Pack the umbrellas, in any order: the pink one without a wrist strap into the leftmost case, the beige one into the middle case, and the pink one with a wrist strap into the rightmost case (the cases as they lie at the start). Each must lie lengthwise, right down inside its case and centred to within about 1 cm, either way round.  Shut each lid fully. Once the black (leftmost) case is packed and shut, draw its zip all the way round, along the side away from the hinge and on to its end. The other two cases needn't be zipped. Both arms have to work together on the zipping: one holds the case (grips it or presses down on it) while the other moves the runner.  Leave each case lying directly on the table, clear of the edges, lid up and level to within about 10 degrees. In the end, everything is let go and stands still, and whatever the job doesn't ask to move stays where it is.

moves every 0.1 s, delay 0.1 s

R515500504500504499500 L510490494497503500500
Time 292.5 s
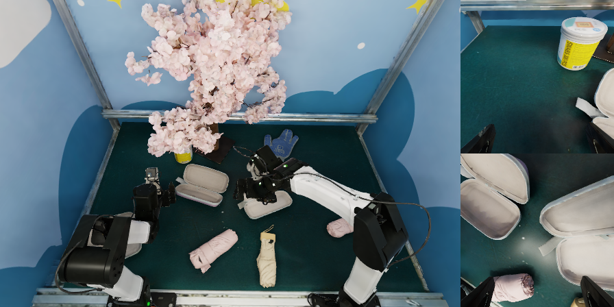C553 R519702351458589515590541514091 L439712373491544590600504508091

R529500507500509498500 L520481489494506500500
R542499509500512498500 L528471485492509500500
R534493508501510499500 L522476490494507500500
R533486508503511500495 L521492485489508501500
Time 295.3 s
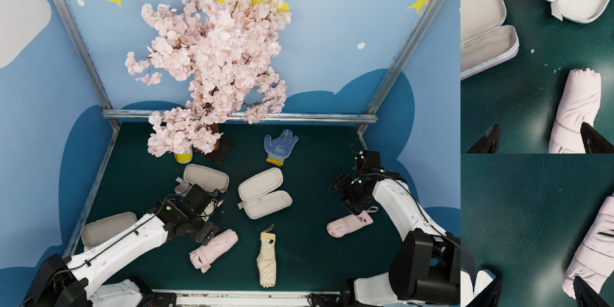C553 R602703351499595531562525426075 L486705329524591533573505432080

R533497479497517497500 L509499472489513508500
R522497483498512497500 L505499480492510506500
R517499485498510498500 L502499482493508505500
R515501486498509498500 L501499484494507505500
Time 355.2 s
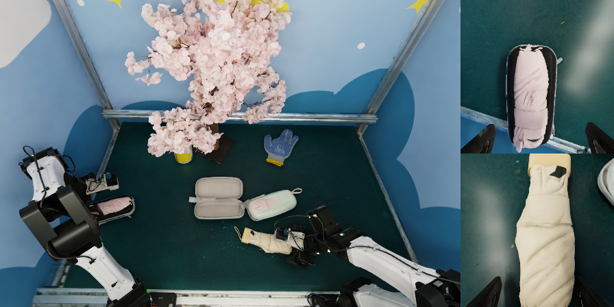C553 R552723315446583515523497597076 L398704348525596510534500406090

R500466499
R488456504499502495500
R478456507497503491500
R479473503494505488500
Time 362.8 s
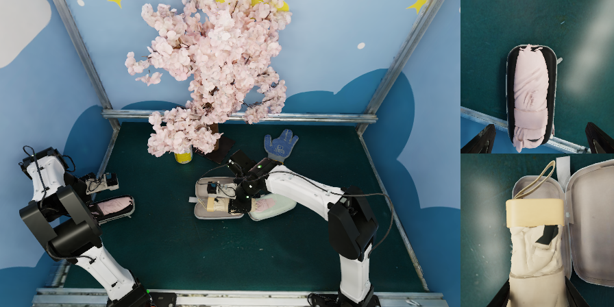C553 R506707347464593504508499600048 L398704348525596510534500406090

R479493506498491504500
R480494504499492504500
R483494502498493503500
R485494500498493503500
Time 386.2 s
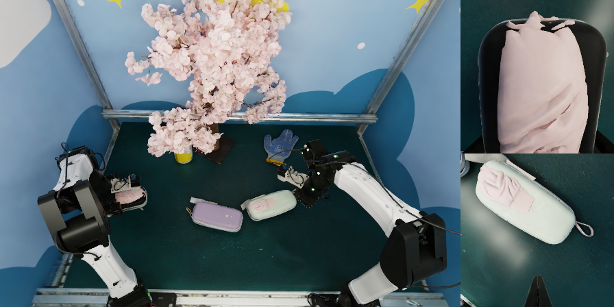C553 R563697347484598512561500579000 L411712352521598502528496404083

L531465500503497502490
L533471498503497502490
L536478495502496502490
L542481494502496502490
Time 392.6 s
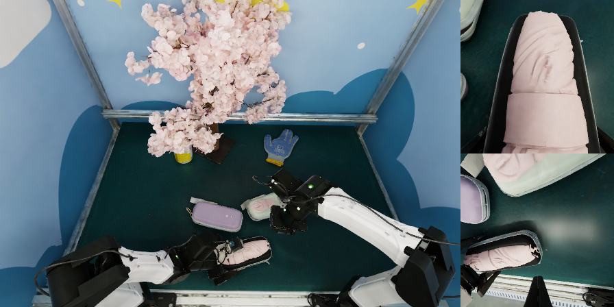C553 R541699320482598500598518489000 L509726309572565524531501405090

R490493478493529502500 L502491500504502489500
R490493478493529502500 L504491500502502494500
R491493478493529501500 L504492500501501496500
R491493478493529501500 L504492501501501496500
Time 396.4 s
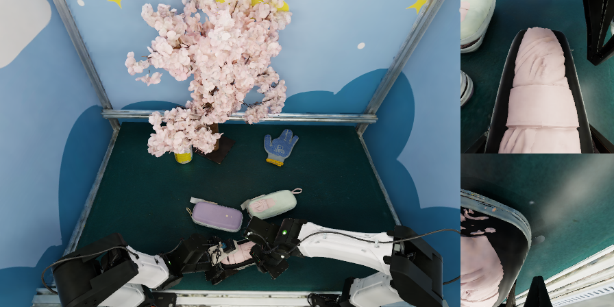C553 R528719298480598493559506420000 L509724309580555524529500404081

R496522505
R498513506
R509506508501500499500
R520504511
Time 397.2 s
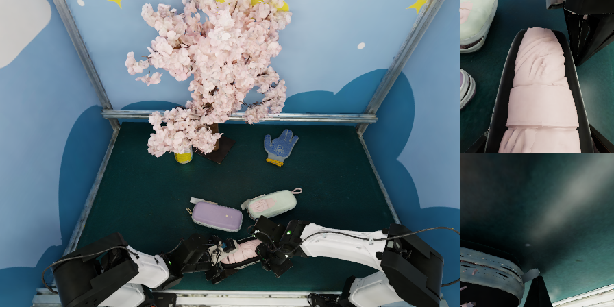C553 R534725302479598495557508418000 L509724309579555525530500405081

R517503503502485495500 L501499498
R516503503502484495500
R516503505503480496500
R517503506504476496500
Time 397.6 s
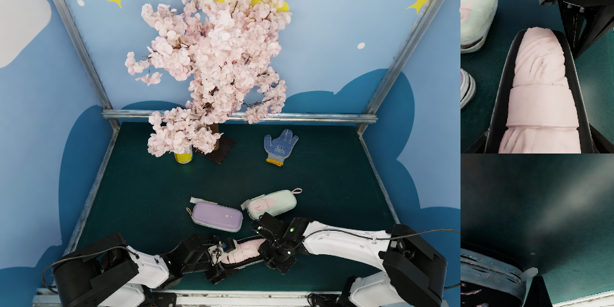C553 R536725304480598496567510426000 L509724309579555525530500405081

R517503507504473496500
R516503507505471496500
R515502507505470496500
R513502508505470496500
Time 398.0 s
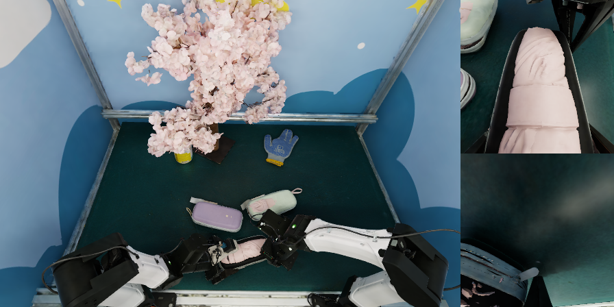C553 R538725306481598495582513445000 L509724309579555525530500405081

R512502509505470496500
R510502511505470496500
R508501513505469497500
R506501514505469498500
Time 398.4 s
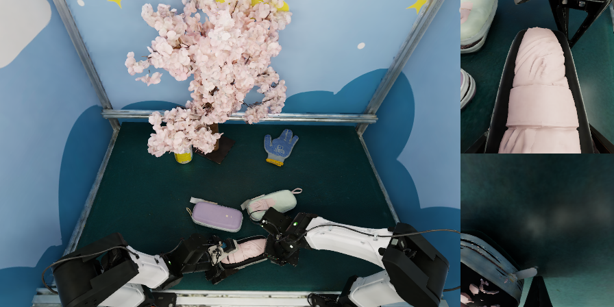C553 R541725307484599495595514471000 L509724309579555525530500405081

R504501516505469499500
R502501517504469499500
R499500522503469500500
R497500527502469501500
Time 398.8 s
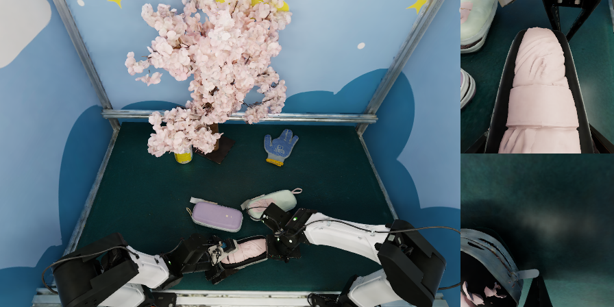C553 R542725309486599494599514499000 L509724309579555525530500405081

R495500527501469503500
R494500525501469504500
R492500521501468506500
R490500519501468507500
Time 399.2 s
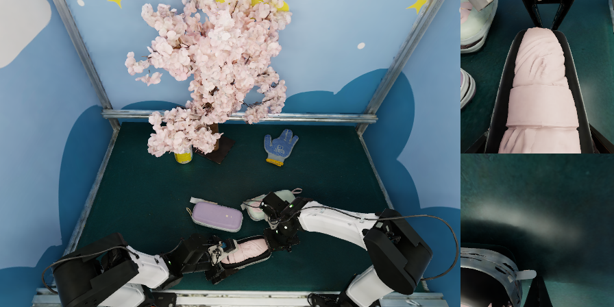C553 R542725316487599491596515526000 L509724309579555525530500405081

R489500516501469508500
R488500514501469509500
R488500512502469509500
R487500512502469509500
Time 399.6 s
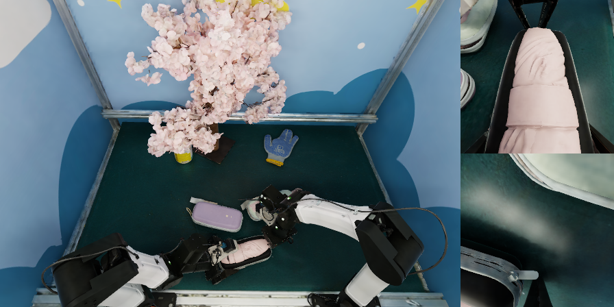C553 R541725321485598489584518552000 L509724309580555525530500405081

R487500511502469510500
R487500510502470510500
R487499509502470510500
R486499508503470510500
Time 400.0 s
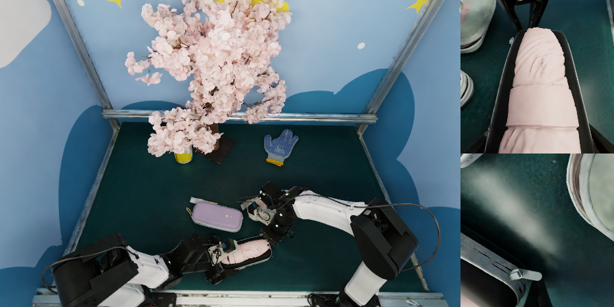C553 R539726323483598488565520574000 L509724309580555524529500404081

R485499508503470511500
R486500506503470511500
R485500506503470511500
R484500506503470511500
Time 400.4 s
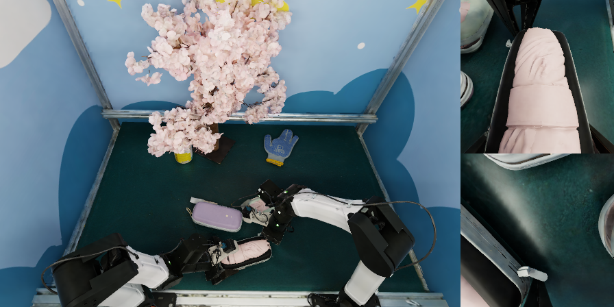C553 R537725324481597487541520589000 L509724309580555524529500404081

R482500505503470512500
R481500504503470512500
R478500503503471512500
R475500502503471513500
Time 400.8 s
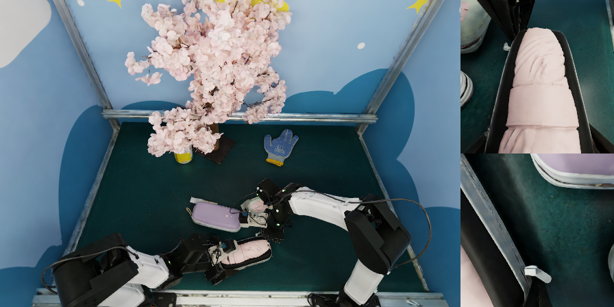C553 R535725325479597486514517598000 L509724309580555524529500404081

R468500500503471514500
R460499497503471516500
R455499493502475516500
R453499490501479516500
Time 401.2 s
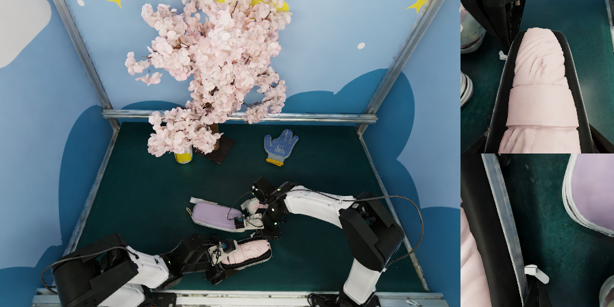C553 R530726326476596486488511599000 L509724309580555524529499404081

R452499487498484514500
R451499485497489513500
R460499487495492511500
R470498489494495510500
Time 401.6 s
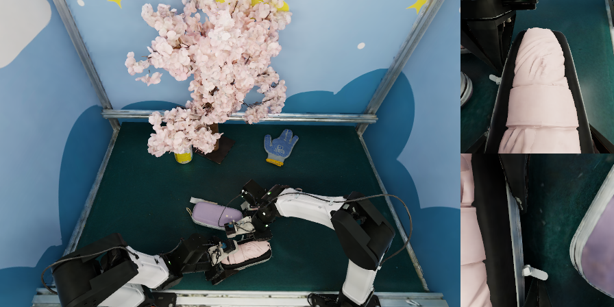C553 R521726325472595487474506596000 L509724309580555524529499404081

R477498491493497509500
R481498492494497508500
R484485496494497507513
R486472500494497506513
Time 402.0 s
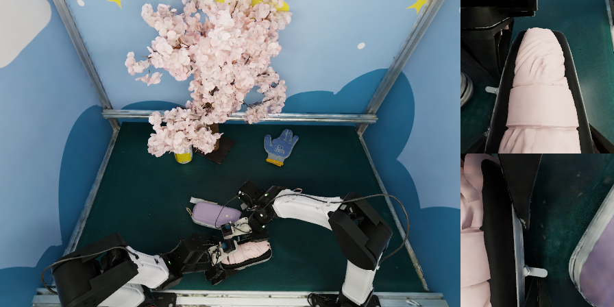C553 R518726325470594487472505596002 L509724309580555524529500404081

R495461498494498509533
R506457493493498511524
R520467488492499518526
R532477485491499522515
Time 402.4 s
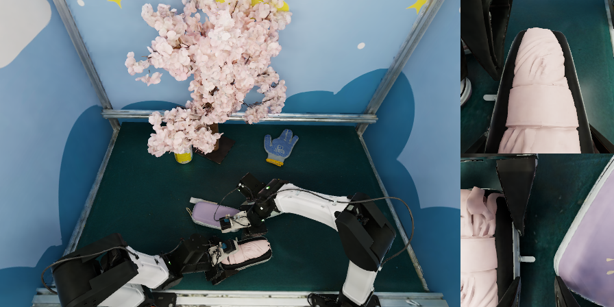C553 R516717326462591485471504596039 L509724309580555524529500404081

R538492484491499525521
R534497488493499527514
R516494493497497523507
R511490495499496523514
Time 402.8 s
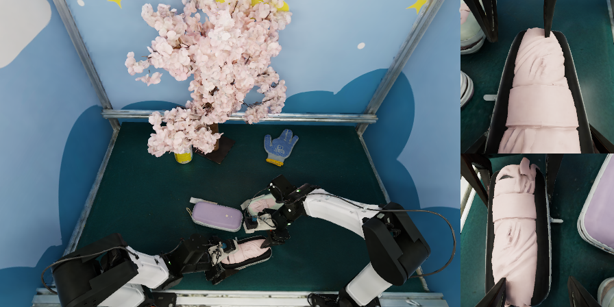C553 R530716321446581479475509596063 L509724309580555525530501404081

R511490496501496522514
R516492494499498522508
R511491496500498517500
R507490496500497516514
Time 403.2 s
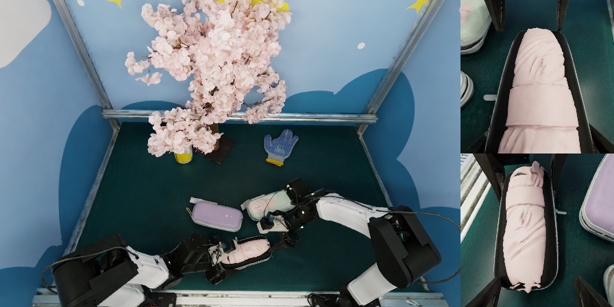C553 R535716320433571478474505596077 L509724309580555525530501404081

R506490496501497515514
R509493494499499514507
R510494494498499512500
R508494494498499511500
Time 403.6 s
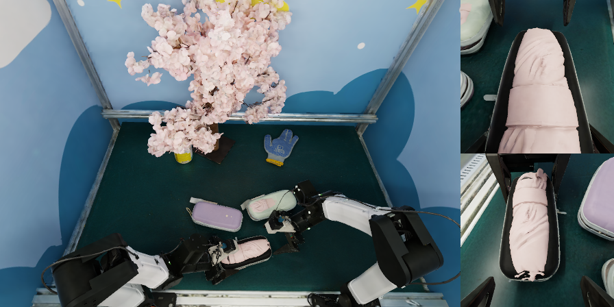C553 R538715320427564478472501596090 L509724309580555525530501404081

R508494494498499510500
R509496491496500510500
R508497491495500509500
R505498491495500507500
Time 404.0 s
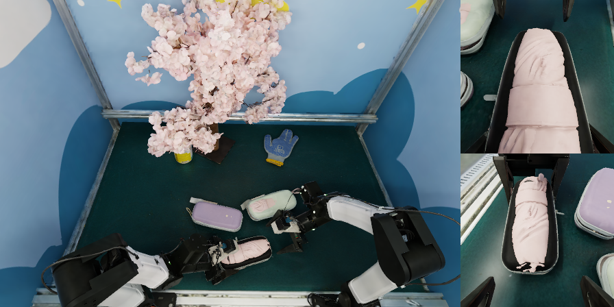C553 R540714320422559479472497596090 L509724309580555525529500404081

R503498492495499505500
R502498492495500504500
R502498493494500503500
R502498494494501503500
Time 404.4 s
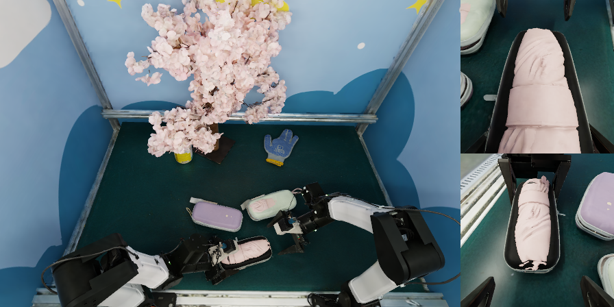C553 R541714319421557478471496596090 L509724309580555525529500404081

R502498494494501503500
R501499495495501502500
R500499496497500502500
R500500497
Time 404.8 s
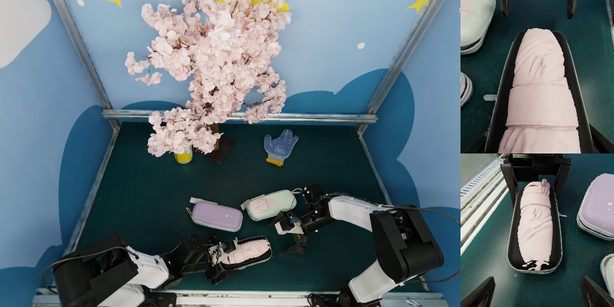C553 R541714318420555477471498596090 L509724309580555525529500404081

R501500498
hold
hold
hold
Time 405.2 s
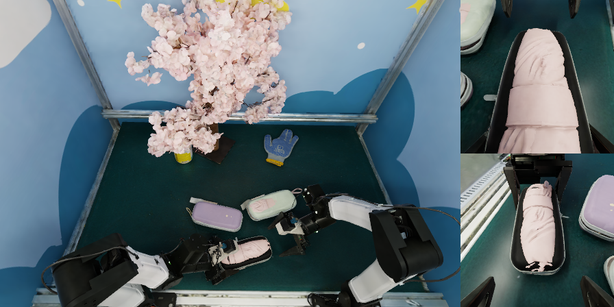C553 R541714318419554476471500596090 L509724309580555525529500404081

hold
R490509497500501499500
R480517494
R472523493
R467522499503503500500
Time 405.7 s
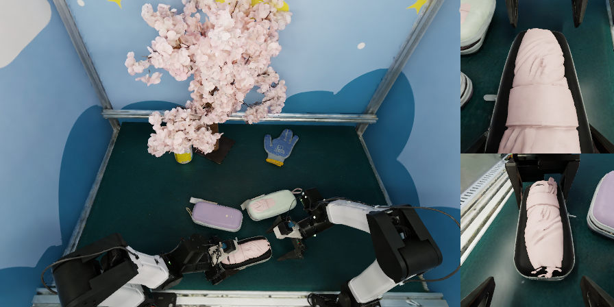C553 R539717314420554474471502596090 L509724309580555525529500404081

R471518506504504501500
R474516503502504500500
R483511503501503499500
R489506506501503499500 L500500503
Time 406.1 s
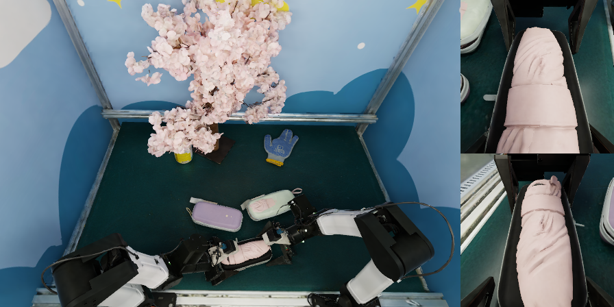C553 R531722313419553475471501596091 L509724308580555523528499404081

R494502508502503499500 L500500503
R496502507503502498500 L500500503
R496502506503501498500 L500500502
R496502505503501498500
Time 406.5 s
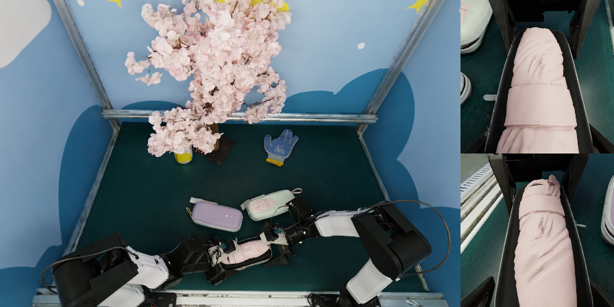C553 R530723313418552476473502596091 L509724309580555524529500404081

R497501505503501499492
R498501505503501499492 L501499500
R499500503502500500484 L501499500501500499514
R500500501501500500485 L501499500500500499510
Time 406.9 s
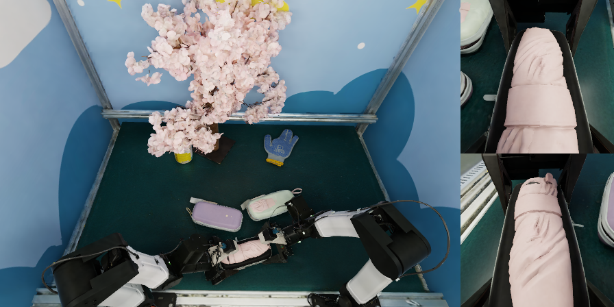C553 R530724314419554478474500597082 L509724309580555525529500404082

R500499500500500500488 L500499500500500500508
R500499500500500500492 L496508497498500503500
R500499500500500500492 L494511495497500505500
R500499500500500500492 L494511495497500505500
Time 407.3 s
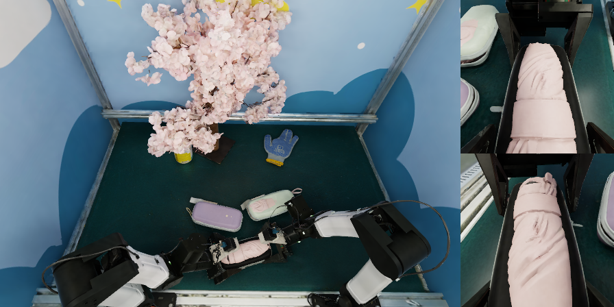C553 R530724314419554478474500597081 L511721310582550526529502404090

L489497493497500505500
L485481492497500504500
L484467493
L484474497495502508492
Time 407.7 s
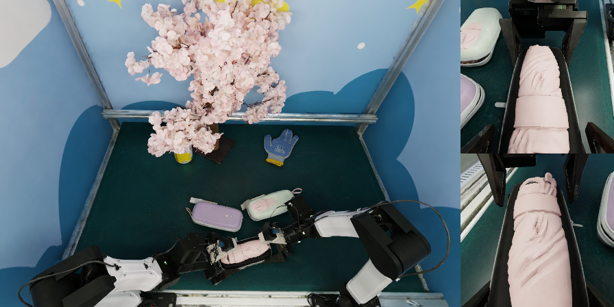C553 R529724314419554478474500597081 L509715310583549528530503405090

L482490498489503518492
L484505501486505525484
L487511502484507528484
L488515502484508529484
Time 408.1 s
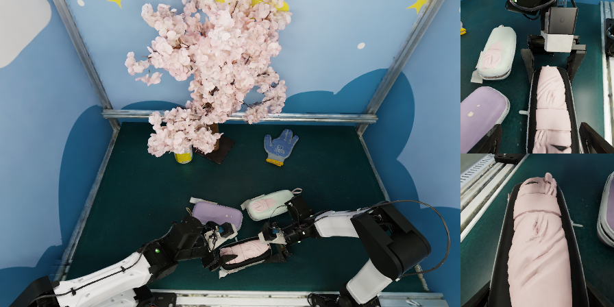C553 R529724314419554478474500597081 L507703315578556528532503405074

L489512502484509528484
L489507501486509525484
L489505500488508522484
L489506497489507519484
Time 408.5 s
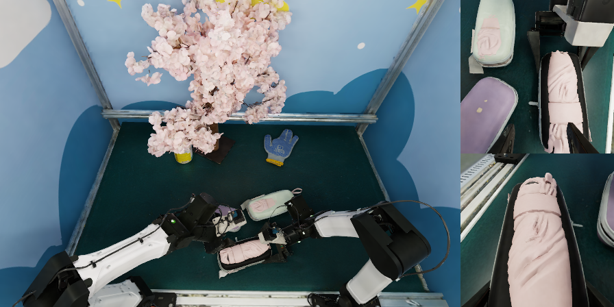C553 R529724314419554478474500597081 L507704320562577517527499404049

L488508493491506515484
L489507495493505513484
L489505497493504512484
L492503501494503512484
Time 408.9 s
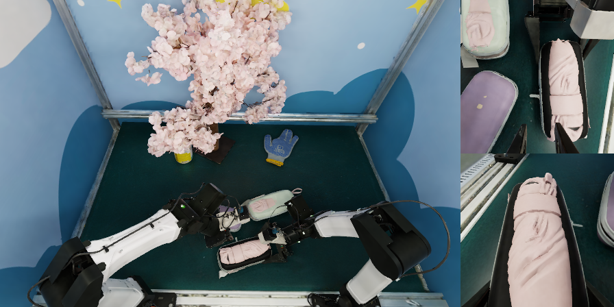C553 R529724314419554478474500597081 L506704321552585508524495403024

L493501502494503512487
L492502501494503512490
L491503498495503509493
L491504495496503507500
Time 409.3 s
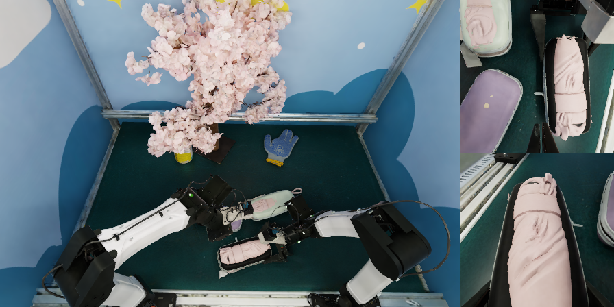C553 R530724314419554478474500597081 L506703323544590505523494403001

L491505493496502505500
L494504495497502504500
L496503496498502503500
L496503497498502502500
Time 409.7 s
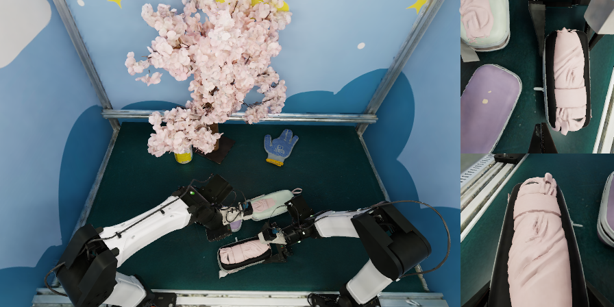C553 R530724314419554478474500597081 L505704323541591503522494403000

L497502497
L498501498
hold
hold
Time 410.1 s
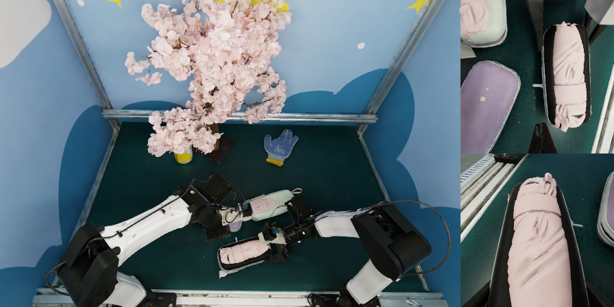C553 R530724314419554478474500597081 L504704322540592502521493402000

hold
hold
L513508502
L526516505500500498500
L532520506
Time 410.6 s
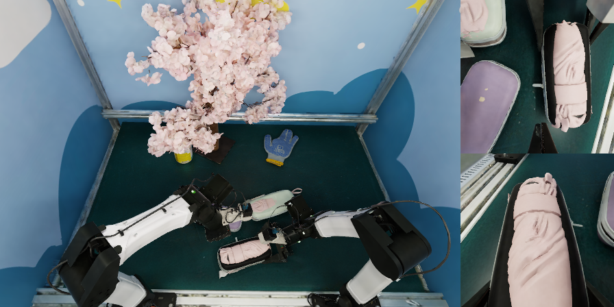C553 R530724314419554478474500597081 L504706323539592501521492402000

L539520508502500496500
L542517511504500495500
L541515512505499495500
L536519511505499495500
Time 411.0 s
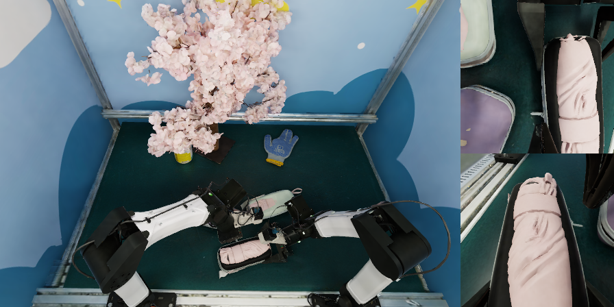C553 R530724314419554478474500597081 L514714323539592498518490402000

L532523510505499495500
L523526509504498496500
L515529506503498497500
L506520501502498499500
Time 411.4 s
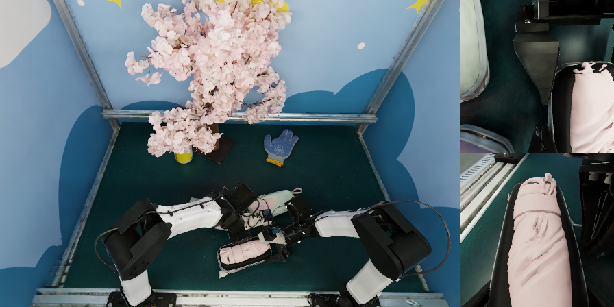C553 R530724314419554478474500597081 L522722326542591500518492402000

L499513496501498501500
L488507493499497506500
L477506489497497510500
L468506486495497514500
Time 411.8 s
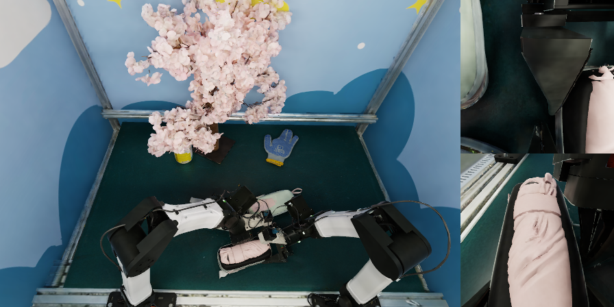C553 R530724314419554478474500597081 L522725326541591501519492402000

L461505484495497516500
L455504481493495520500
L450505480492492522500
L447506479490487524500
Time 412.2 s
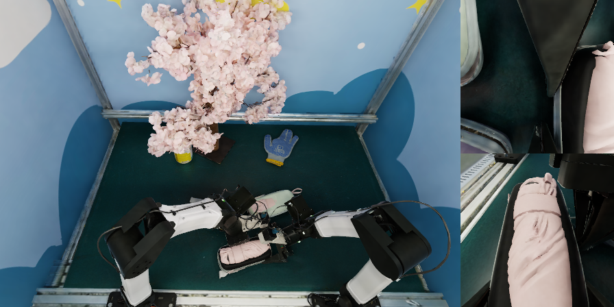C553 R530724314419554478474501597081 L517725325533594500521492403000

L445506478490483525500
L449506478490479523500
L453505479491476521500
L461503480493473517500
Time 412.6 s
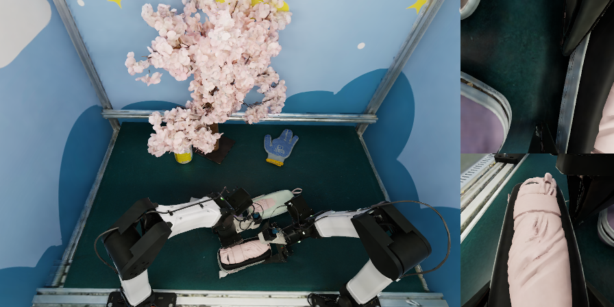C553 R530724314419554478474501597081 L507726322518598497536491407000

L466502482495471514500
L470502483496470511500
L475502484497470510500
L478501484498470509500
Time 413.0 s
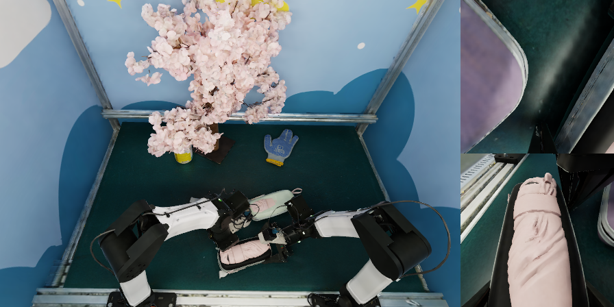C553 R530724314419554478474501597081 L501726320510599496559491420000

L480501485498469509500
L480501485499469508500
L482501484499470508500
L483501483499470507500
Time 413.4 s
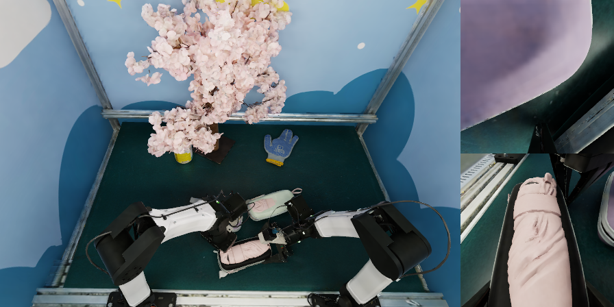C553 R530724314419554478474501597081 L498726319507600497580493440000

L484501483500470507500
L485501482500470507500
L486501481500470507500
L488502480499470506500
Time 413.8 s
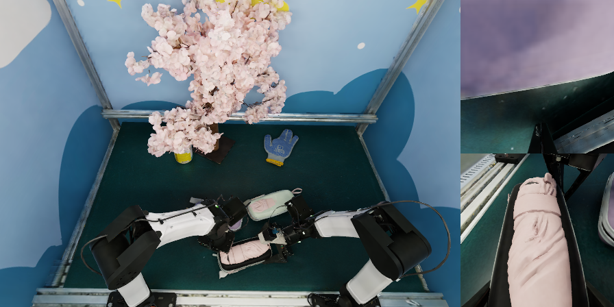C553 R530724314419554478474501597081 L496726317503600500593497465000

L489502479499470504500
L492502478498470502500
L494502477498470501500
L496502476498470500500
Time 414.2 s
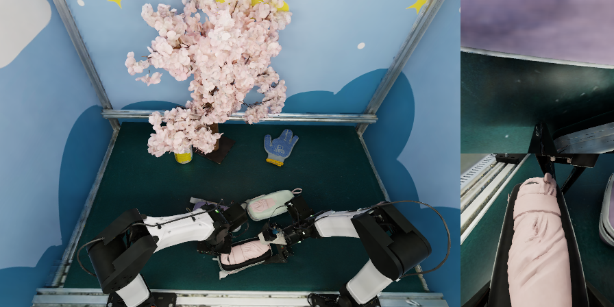C553 R530724314419554478474501596081 L494726314500600502600500492000

L498502474499470499500
L501501472499470497500
L504501471499470496500
L505501474499470496500
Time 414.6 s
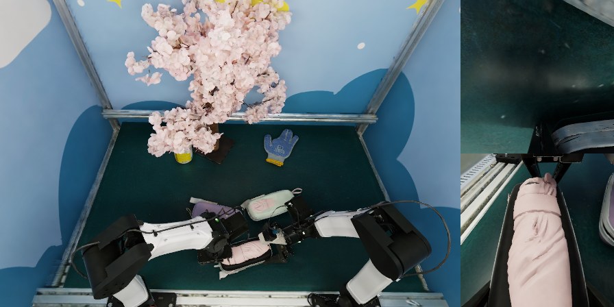C553 R530724314419554478474501596081 L494727308500600502598499519000

L505502478498469497500
L505502482498469497500
L505502484498469496500
L506501485499469496500
